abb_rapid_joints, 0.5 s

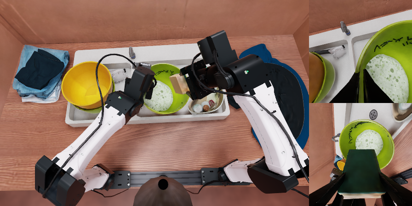R joints 26 88 108 -79 -13 91, 293 -71 344, 35 42 -84, -79 -35 -51, 55. L joints -33 82 66 -31 -22 -11, 363 84 240, 74 -4 -67, -18 -97 -15, 5. Camera 3 19 887, 38 2 -93, -3 -100 -4
T_ROB_R: MoveAbsJ [26.3,88.0,107.6,-79.1,-13.4,90.6], vmax, fine, tool0;
T_ROB_R: g_MoveTo 54.5;
T_ROB_L: MoveAbsJ [-33.5,82.1,66.5,-31.1,-21.8,-10.5], vmax, fine, tool0;
T_ROB_L: g_MoveTo 5.0;

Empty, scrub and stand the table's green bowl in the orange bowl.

T_ROB_R: MoveAbsJ [31.8,91.3,111.7,-78.7,-11.9,98.1], vmax, fine, tool0;
T_ROB_R: g_MoveTo 14.2;
T_ROB_L: MoveAbsJ [-29.7,78.5,65.5,-35.1,-17.1,-17.9], vmax, fine, tool0;
T_ROB_L: g_MoveTo 0.0;
